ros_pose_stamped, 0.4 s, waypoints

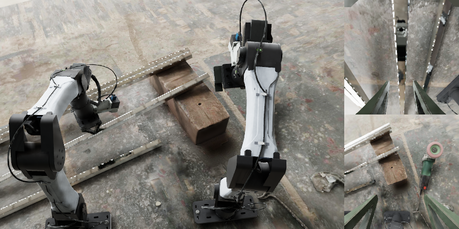R 272 -271 317, 49 1 -87, 0 -100 -1, 92. L 301 178 114, 1 -6 -100, -93 -37 1, 48. Camera -280 -25 963, 58 -7 -81, -12 -99 0
right_pose: {position: {x: 0.2715, y: -0.2706, z: 0.3168}, orientation: {x: -0.968, y: -0.001, z: -0.252, w: 0.006}}
right_gripper: {position: 0.0922}
left_pose: {position: {x: 0.3011, y: 0.1780, z: 0.1136}, orientation: {x: 0.827, y: -0.561, z: 0.023, w: 0.023}}
left_gripper: {position: 0.0480}

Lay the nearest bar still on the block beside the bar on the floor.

right_pose: {position: {x: 0.2715, y: -0.2705, z: 0.3169}, orientation: {x: -0.968, y: -0.001, z: -0.252, w: 0.006}}
left_pose: {position: {x: 0.3004, y: 0.1782, z: 0.0727}, orientation: {x: 0.830, y: -0.557, z: 0.020, w: 0.025}}
left_gripper: {position: 0.0560}
